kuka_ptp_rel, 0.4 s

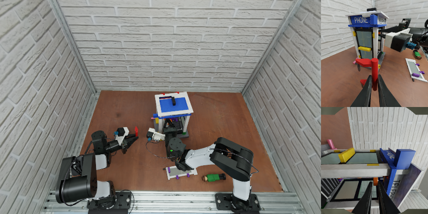R joints 62 113 50 68 55 -94, 340 29 197, 99 11 4, -4 0 100, 11. L joints 12 82 14 44 69 22, 276 200 139, 51 -85 -13, -86 -51 0, 11. Camera -121 68 897, 62 0 -78, 1 -100 1

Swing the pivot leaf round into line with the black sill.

R: PTP_REL {A1 1.13, A2 1.21, A3 1.73, A4 0.10, A5 3.64, A6 -0.78}
R: GRIP(9.8)
L: GRIP(0.0)
